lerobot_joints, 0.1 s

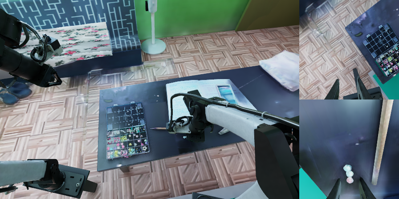R joints 27 103 59 -47 0 -68, 265 -178 13, -1 0 -100, 100 8 -1, 27. L joints 11 77 88 -81 11 25, 276 334 265, 38 -11 -92, -27 -96 1, 26. Camera -3 -44 674, 54 10 -84, 18 -98 0
{"right_j1.pos": 26.9, "right_j2.pos": 103.2, "right_j3.pos": 59.1, "right_j4.pos": -46.5, "right_j5.pos": 0.4, "right_j6.pos": -67.7, "right_grip.pos": 29, "left_j1.pos": 11.4, "left_j2.pos": 77.5, "left_j3.pos": 88.5, "left_j4.pos": -80.7, "left_j5.pos": 11.1, "left_j6.pos": 25.0, "left_grip.pos": 28}

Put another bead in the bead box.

{"right_j1.pos": 26.6, "right_j2.pos": 103.7, "right_j3.pos": 59.2, "right_j4.pos": -46.7, "right_j5.pos": 0.6, "right_j6.pos": -67.9, "right_grip.pos": 0, "left_j1.pos": 11.4, "left_j2.pos": 77.5, "left_j3.pos": 88.5, "left_j4.pos": -80.7, "left_j5.pos": 11.1, "left_j6.pos": 25.0, "left_grip.pos": 29}
